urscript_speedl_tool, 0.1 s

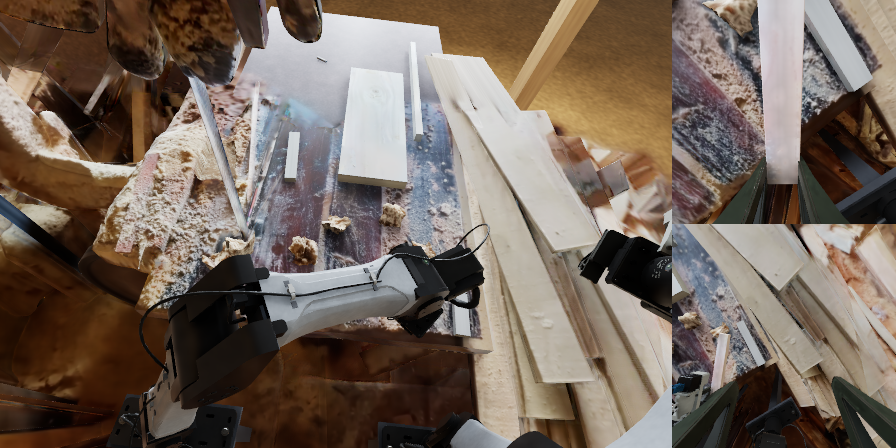R 422 392 184, 26 88 39, 83 1 -56, 92. L 178 614 214, 19 96 20, 71 1 -70, 29. Camera 700, 6 83 55, 100 -7 0

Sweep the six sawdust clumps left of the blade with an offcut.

speedl(in_tool([0.000, 0.000, 0.000, 0.00, 0.00, 0.00]), a=5) # right
rq_move(0) # right
speedl(in_tool([0.004, 0.002, -0.001, 0.00, 0.00, 0.00]), a=5) # left
rq_move(255) # left
